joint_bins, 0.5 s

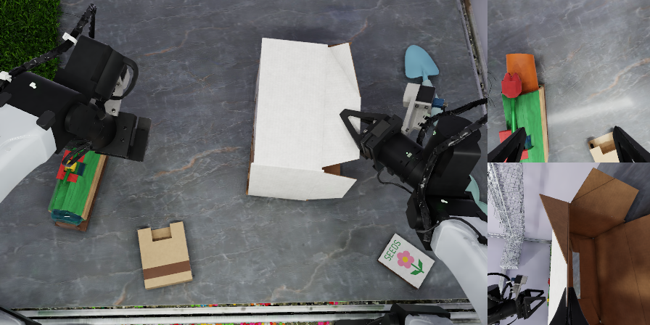R joints -4 71 28 20 -40 59, 347 -219 160, 75 60 -29, -5 -39 -92, 2. L joints -24 92 76 -58 -1 -13, 317 162 132, 26 -11 -96, -20 -98 6, 91. Camera 0 -2 850, 36 -6 -93, -2 -100 5

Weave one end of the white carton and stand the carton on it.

156 99 166 47 167 100 0 158 82 79 139 143 158 250
